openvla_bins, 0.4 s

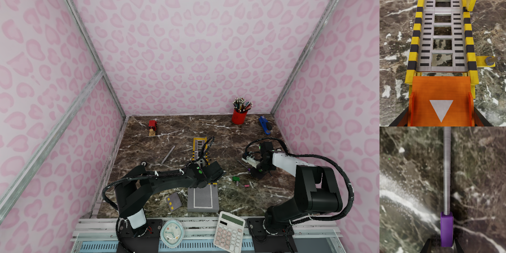R 368 271 897, -9 56 83, 76 -50 42, 26. L 54 247 832, 4 12 99, 100 3 -4, 65. Camera 876, -2 -65 -76

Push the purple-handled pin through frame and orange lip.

128 128 128 128 128 128 72 128 129 130 128 128 128 145
